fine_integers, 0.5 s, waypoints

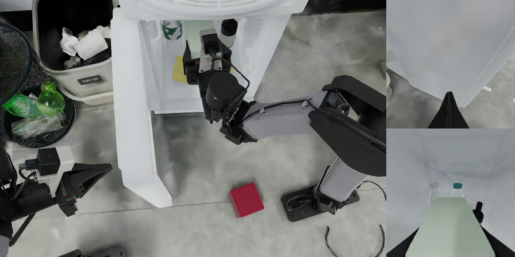R 423 -106 214, 99 -11 4, -11 -99 1, 64. L 174 166 239, 17 -96 -24, -97 -21 13, 0. Camera 24 34 745, 34 -10 -94, -28 -96 0
42271,-10608,21417,21129,-1058,21993,6446,17396,16568,23893,15864,-11575,11165,0

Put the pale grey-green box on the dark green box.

42224,-10662,21281,20912,-974,22294,9200,17428,16626,23904,15887,-11667,11152,0
